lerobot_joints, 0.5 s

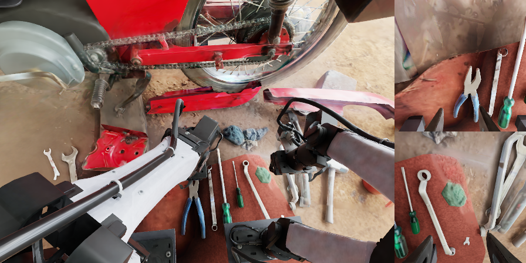R joints -25 84 38 -41 0 -25, 197 -273 145, 5 -3 -100, 0 -100 3, 60. L joints -38 91 45 -41 -3 -37, 204 33 149, 8 0 -100, -1 -100 0, 37. Camera 72 43 703, 44 -9 -90, -9 -99 6
{"right_j1.pos": -25.5, "right_j2.pos": 83.9, "right_j3.pos": 37.8, "right_j4.pos": -40.8, "right_j5.pos": 0.3, "right_j6.pos": -24.9, "right_grip.pos": 65, "left_j1.pos": -37.7, "left_j2.pos": 90.7, "left_j3.pos": 45.2, "left_j4.pos": -41.4, "left_j5.pos": -2.5, "left_j6.pos": -36.8, "left_grip.pos": 40}

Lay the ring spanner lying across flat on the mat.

{"right_j1.pos": -26.5, "right_j2.pos": 83.7, "right_j3.pos": 38.5, "right_j4.pos": -40.8, "right_j5.pos": -2.1, "right_j6.pos": -26.4, "right_grip.pos": 66, "left_j1.pos": -37.7, "left_j2.pos": 90.7, "left_j3.pos": 45.2, "left_j4.pos": -41.4, "left_j5.pos": -2.5, "left_j6.pos": -36.8, "left_grip.pos": 41}
